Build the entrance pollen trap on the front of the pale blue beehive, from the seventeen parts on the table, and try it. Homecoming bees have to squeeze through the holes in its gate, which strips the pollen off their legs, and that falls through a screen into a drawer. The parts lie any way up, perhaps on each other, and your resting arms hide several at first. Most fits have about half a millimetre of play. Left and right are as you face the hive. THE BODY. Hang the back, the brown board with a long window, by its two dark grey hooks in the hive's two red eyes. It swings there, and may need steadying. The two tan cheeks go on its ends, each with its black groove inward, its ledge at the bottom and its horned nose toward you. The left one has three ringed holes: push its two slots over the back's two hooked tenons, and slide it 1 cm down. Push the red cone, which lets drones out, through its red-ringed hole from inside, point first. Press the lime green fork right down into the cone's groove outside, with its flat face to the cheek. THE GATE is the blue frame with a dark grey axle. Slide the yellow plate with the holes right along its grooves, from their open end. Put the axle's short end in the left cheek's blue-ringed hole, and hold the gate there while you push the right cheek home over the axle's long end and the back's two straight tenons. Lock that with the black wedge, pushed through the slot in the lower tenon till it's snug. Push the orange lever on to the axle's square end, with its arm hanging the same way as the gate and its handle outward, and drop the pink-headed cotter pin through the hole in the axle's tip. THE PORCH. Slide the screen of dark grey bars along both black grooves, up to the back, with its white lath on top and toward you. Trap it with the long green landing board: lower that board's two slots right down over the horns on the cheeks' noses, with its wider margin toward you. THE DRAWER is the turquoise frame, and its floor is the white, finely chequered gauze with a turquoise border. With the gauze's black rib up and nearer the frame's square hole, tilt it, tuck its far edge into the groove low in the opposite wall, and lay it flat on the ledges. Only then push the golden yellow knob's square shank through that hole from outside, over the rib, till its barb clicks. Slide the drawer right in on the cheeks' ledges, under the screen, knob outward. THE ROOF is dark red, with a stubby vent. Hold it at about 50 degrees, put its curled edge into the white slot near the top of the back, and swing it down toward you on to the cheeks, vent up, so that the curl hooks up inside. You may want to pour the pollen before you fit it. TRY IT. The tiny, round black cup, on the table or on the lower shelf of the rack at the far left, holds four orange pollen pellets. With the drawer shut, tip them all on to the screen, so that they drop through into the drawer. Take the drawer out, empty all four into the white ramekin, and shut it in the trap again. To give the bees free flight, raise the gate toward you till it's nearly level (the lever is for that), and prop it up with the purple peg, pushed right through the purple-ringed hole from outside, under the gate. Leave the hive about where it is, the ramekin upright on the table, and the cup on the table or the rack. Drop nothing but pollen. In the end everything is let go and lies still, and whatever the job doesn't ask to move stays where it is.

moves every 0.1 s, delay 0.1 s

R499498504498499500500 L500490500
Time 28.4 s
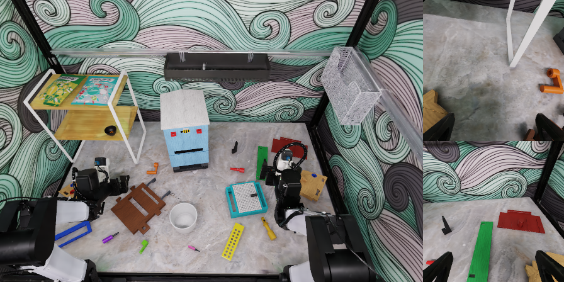C550 R563690383508524597600501492093 L407712378506556583599488501093

R498495507495499499500 L500481501
R497490510493498499500 L500465502
R496485511491497498500 L499452504
R497486508491497498500 L500454503
R496486504489496498500 L501459499
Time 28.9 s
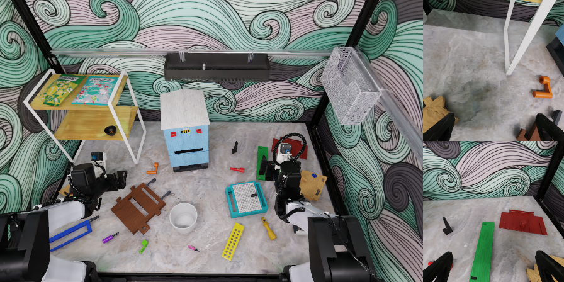C550 R562686387505532595600500495093 L406698379505553584599488501093

R496488501487496498500 L502464496495501500500
R496489498488496498500 L502468495494501500500
R496483494487496498500 L506463493492502501500
R496482490485496498500 L509462490490504503500
R496475484484496498500 L513460483488505504500
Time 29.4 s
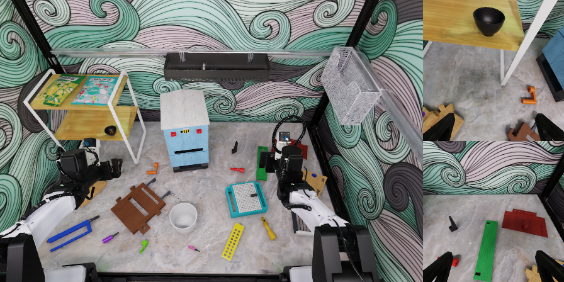C550 R560680388502544590600499499093 L407684379506557582599489501093

R496473478483495498500 L513459477487506505500
R496475469481495498500 L512462467485506506500
R496478463480495499500 L511464460483506506500
R497479454479495499500 L511465452483506506500
R497479448479495499500 L510466445483506507500
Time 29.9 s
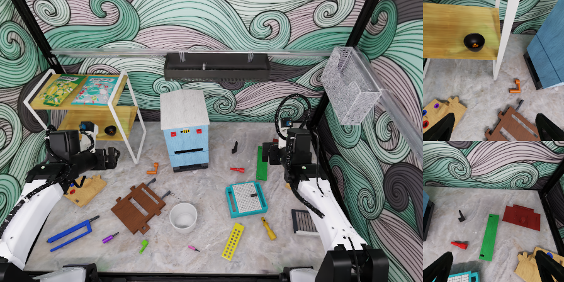C550 R558666381498558582600498504093 L412664372508566574600494494093

R498482446480495499500 L508472444484506506500
R498485447482495499500 L506478445485506506500
R498490448483496500500 L504483448485505506500
R499492449484496500500 L503490455487504505500
R499492452485496500500 L502493464490503504500
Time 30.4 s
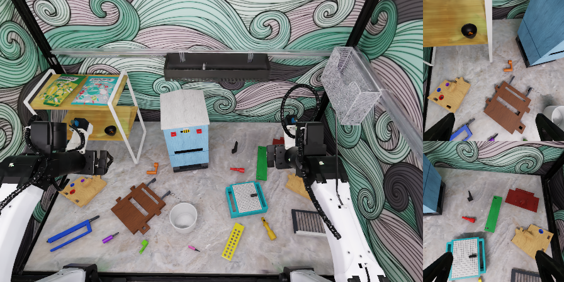C550 R557656365494571571600499510093 L416651355509576565599498488093

R499492456487497500500 L500497471492503503500
R499494462489497500500 L500496477494503503500
R499497468491498500500 L500495483496502502500
R499498473493498500500 L500495488498502502500
R499497477494498500500 L500497492
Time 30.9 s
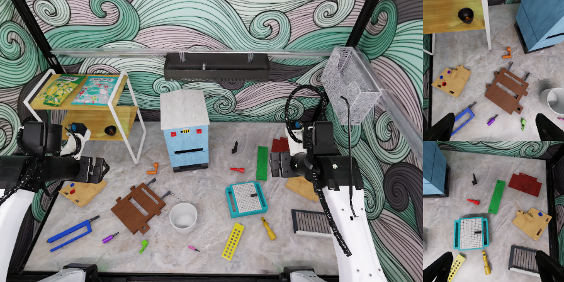C550 R557652354492578563599500512093 L416650348508580559599499487093

R499496480495498500500 L500497495
R499496482496498500500 L501497496
R499496483497499500500 L501496497
R499497483497499500500 L500496497
R500495484497499500500 L500497498
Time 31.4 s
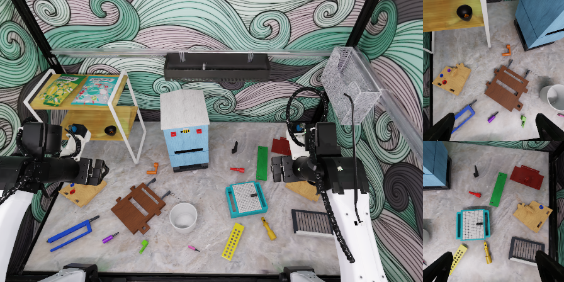C550 R557651349492580559599501513093 L416650347508581558599500486093

R500496487
R499497490
R499500492
R499499493
R500499494
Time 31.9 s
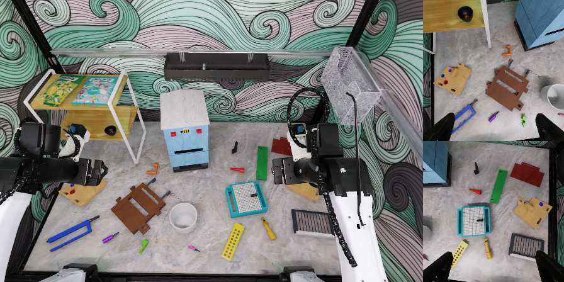C550 R557651348492581558599501513093 L416649347508581559599501485093

R500498494
R499498495
R499498497
hold
hold
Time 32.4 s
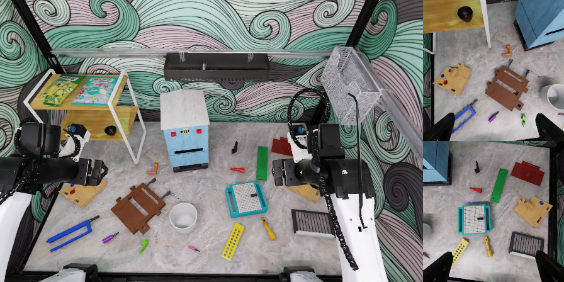C550 R557650346491581558599501514093 L416649347508581559599501485093

hold
hold
L502506505497497497493
L504512510495494495493
L508523517491489492495
L512530522488485489500
